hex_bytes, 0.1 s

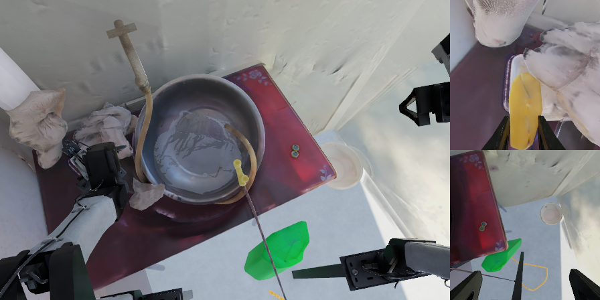R 399 466 317, -9 87 48, 98 0 19, 92. L -352 710 267, -60 64 47, 63 3 77, 32. Camera 771, 0 91 42, 100 0 0

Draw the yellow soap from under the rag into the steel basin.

8008008008008008000007CE80071B7947DA85EB4C
